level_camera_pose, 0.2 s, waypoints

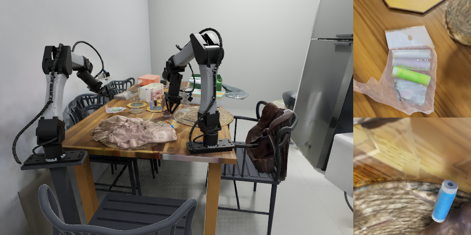R -35 360 995, -18 98 -4, 42 4 -91, 34. L -447 325 1197, 42 80 43, 73 -1 -69, 93. Camera 451, 0 37 93, 100 0 0
R491590499482598496542504409034 L388581549542580543573499431093

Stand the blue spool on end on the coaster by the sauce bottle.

R494588493472596489536500407034
